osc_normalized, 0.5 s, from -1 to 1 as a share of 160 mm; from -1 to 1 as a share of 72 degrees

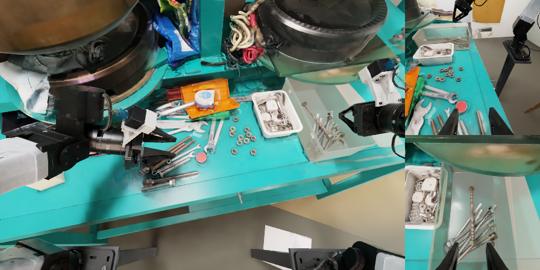R 333 -359 141, 61 9 -78, 18 -98 2, 35. L 240 77 145, 2 -95 -31, -100 -3 2, 37. Camera 53 2 551, 47 1 -88, 1 -100 0

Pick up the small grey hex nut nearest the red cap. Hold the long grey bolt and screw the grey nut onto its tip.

[-0.014, -0.002, 0.116, 0.002, 0.004, 0.001, 0.24, 0.000, 0.000, 0.000, 0.000, 0.000, 0.000, 0.20]
